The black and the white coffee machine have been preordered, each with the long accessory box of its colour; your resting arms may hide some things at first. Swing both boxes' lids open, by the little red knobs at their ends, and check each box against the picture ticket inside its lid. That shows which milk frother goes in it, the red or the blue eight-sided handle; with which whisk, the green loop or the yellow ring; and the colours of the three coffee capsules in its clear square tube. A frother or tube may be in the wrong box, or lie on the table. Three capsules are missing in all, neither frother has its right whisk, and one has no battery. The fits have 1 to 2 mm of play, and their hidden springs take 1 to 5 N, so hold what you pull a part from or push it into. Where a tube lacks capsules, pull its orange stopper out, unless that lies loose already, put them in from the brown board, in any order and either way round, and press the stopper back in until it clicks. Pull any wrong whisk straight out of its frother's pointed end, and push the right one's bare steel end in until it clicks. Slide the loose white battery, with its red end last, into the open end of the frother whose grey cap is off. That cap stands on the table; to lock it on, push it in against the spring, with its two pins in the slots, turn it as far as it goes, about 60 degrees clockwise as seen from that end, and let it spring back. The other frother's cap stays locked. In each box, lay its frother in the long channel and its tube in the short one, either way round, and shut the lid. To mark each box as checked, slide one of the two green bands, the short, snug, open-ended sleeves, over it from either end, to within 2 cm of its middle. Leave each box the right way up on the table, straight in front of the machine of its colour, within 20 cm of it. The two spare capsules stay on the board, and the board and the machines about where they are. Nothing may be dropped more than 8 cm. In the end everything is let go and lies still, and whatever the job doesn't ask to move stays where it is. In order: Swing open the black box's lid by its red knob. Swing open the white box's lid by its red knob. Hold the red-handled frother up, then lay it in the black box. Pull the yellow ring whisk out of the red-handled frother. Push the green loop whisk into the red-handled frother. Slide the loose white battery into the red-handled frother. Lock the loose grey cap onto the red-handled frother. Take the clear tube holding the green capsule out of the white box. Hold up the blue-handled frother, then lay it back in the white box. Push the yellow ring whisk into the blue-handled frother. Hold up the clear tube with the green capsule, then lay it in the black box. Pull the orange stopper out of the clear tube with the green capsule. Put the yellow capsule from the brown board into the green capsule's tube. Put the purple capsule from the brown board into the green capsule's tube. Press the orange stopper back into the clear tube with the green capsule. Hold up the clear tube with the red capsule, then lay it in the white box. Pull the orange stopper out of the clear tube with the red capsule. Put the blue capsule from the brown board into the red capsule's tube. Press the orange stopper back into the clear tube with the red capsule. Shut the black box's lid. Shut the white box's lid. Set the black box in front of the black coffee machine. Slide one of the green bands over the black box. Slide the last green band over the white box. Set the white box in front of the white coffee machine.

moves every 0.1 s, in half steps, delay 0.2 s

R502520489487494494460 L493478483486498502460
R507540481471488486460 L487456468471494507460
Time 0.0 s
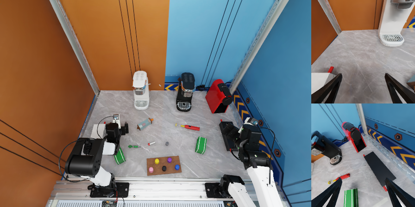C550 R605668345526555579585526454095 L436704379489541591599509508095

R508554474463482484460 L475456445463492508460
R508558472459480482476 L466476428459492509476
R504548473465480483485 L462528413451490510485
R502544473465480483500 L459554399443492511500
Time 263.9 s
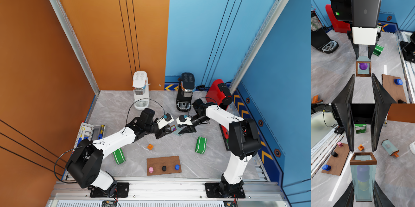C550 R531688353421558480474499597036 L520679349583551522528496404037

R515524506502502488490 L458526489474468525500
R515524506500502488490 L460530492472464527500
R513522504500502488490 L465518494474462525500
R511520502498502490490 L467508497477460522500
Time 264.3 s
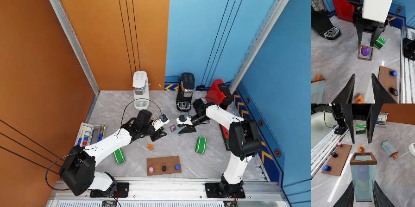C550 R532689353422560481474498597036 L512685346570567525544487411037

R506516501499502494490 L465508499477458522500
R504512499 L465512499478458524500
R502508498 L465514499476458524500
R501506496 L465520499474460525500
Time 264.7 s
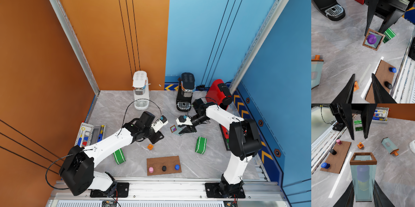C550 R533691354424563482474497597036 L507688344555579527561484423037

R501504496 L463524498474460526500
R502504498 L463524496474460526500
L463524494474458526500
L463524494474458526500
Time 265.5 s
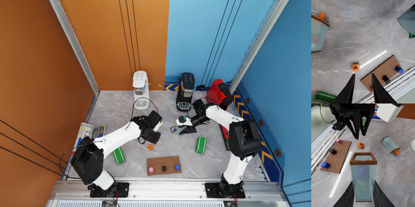C550 R533691354424563481475498597036 L497697342520597515589488455037

L472522492481470519500
L477520494486476514500
L484514499492480511500
L486514502493482509500
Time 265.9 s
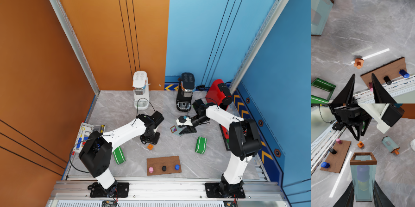C550 R533691354424563481475498597036 L494702340510599507594493467037

L488512504493484509500
L490512504495486507500
L490512504495486507500
L488512504495488507500
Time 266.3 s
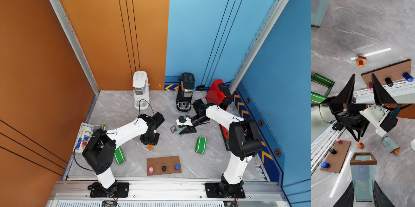C550 R533691354424563481475498597036 L493705339505600503596496474037

L491508506497490507500
L493502505499492504500
L495498507500494502500
L497496507
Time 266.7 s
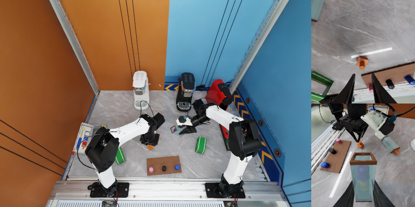C550 R533691354424563481475499597036 L492707339502600500597498477037

L497496509
L497496509
L497498507
L495500505
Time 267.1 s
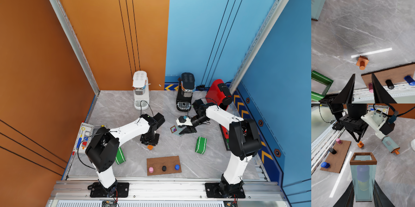C550 R533691354424563481475499597036 L492706339502600501598498478037

L496500501
hold
hold
hold
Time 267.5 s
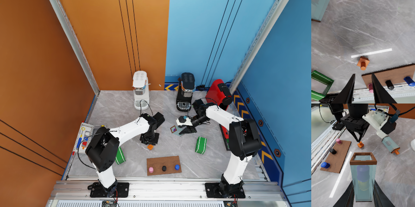C550 R533691354424562481475499597036 L491706339501600501598499479037

hold
L500512500
L498524498
L498532498
L498538498
L498536500500498500500
L500526502
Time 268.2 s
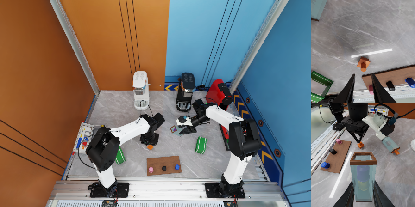C550 R533691354424562481475499597036 L491709339501600500598499479037

L500524502
L500524500
L498528498
L498530498
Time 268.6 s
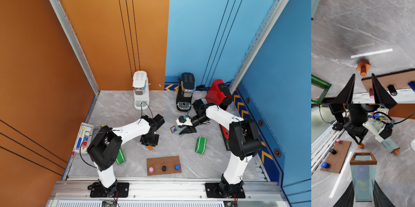C550 R533691354424562481475499597036 L491711340501600501598499480037

L498524498
L498518498
L498512498
L498512498
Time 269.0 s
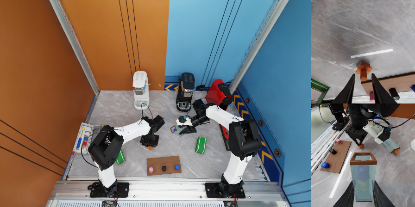C550 R533691354424562481475499597036 L491714340501600501598499480037

L497510496
L497510496
L497508496
L498504500
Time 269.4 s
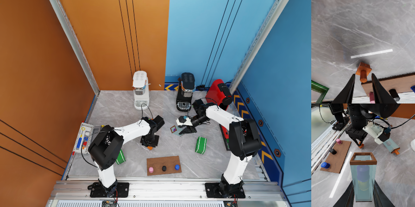C550 R533691354424562481475499597036 L491714339501600501598499480037

hold
hold
hold
hold
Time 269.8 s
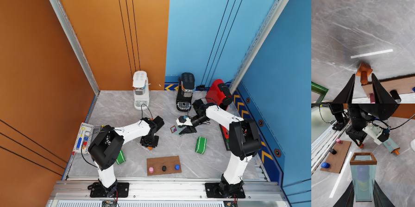C550 R533691354424562481475499597036 L491715339501600501598499480037

hold
L500500498500500500463
L500500498500500500463
L500500498500502500484
L500500498500500500485
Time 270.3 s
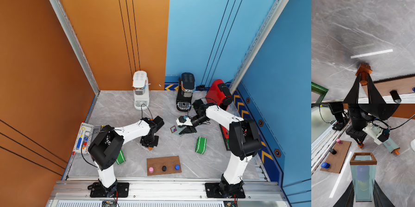C550 R533691354424562481475499597036 L491715339501600501598499480015

L500500498500500500485
L500500498500500500485
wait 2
L500470498
L500440500
L511400502499494494490
L524364510502488486490
L534356511500476474490
L535368502493468469490
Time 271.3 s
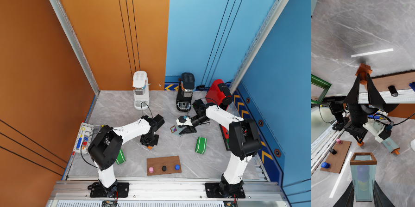C550 R533691354424562481475499597036 L492706341502600502598498482015

L534400495486462466490
L535420492484460462490
L538430494485458460490
L542424499489458455490
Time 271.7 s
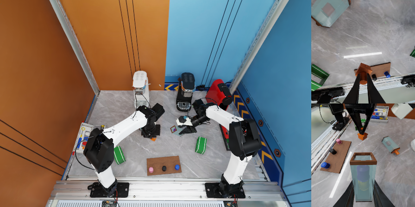C550 R533691354424562481475499597036 L497691344517599501599483501015

L550418506492458453490
L555414511496458450490
L557414515496458450490
L558412519498458450490
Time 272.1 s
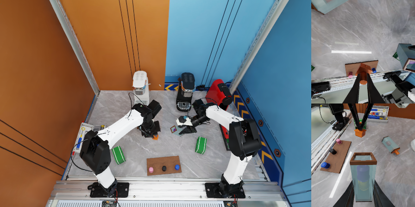C550 R533691354424562481475499597036 L500685343530595500593471520015

L556414519498458450490
L556414519498458450490
L555416517498458448490
L553422518496458450490
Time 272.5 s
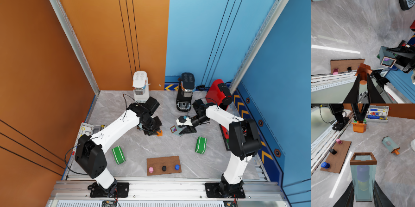C550 R533691354424562481475499597036 L507675346548587509578453542015

L555448517497470458490
L555466517499480468490
L553482514500490476490
L550486510503496479490
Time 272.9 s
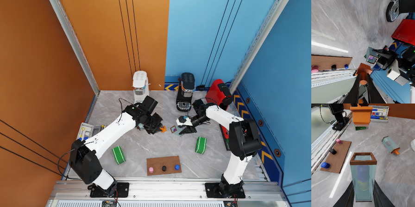C550 R533691354424562481475499597036 L511672349557580516562445555015

L544488509503500483490
L538494510502502488490
L536496508502502489490
L534498507502502489490
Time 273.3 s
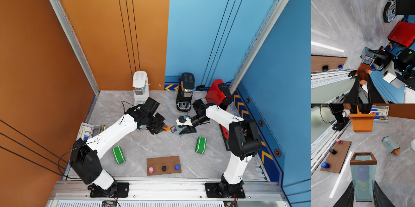C550 R533691354424562481475499597036 L514672350560578518559442557015

L534498507504504489490
L530496507505504491490
L525492506505504491490
L523488504503504491490
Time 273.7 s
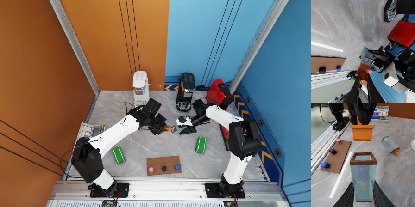C550 R533691354424562481475499597036 L516674350560578518558442557015

L519486503503502493490
L519486503503502493490
L519486503503504493490
L517486505503504493490
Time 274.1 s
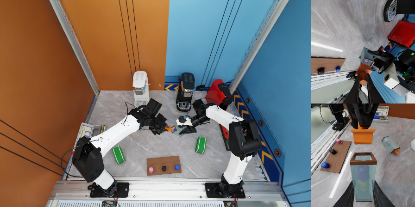C550 R533691354424562481475499597036 L517675350561578518558442557015

L513486504503502493490
L511484502503502493490
L508484501503502495490
L506486501
